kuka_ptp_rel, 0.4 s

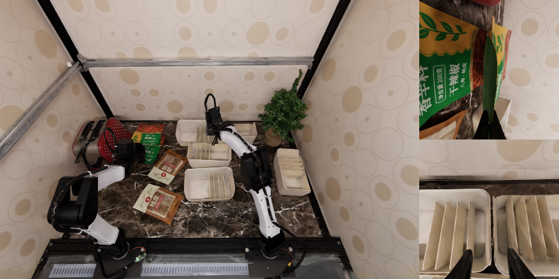R joints 26 131 116 -34 18 18, 569 -97 134, 70 -1 -71, -1 -100 0, 41. L joints -5 93 45 18 -2 -92, 453 292 118, 86 -1 -51, 51 2 86, 2. Camera -123 -58 889, 63 0 -78, 0 -100 0

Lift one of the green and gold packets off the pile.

R: PTP_REL {A1 0.12, A2 -0.29, A3 -0.25, A4 -0.01, A5 0.10, A6 0.13}
R: GRIP(40.2)
L: PTP_REL {A1 -0.06, A2 6.93, A3 -2.88, A4 10.17, A5 -0.21, A6 0.37}
L: GRIP(0.0)
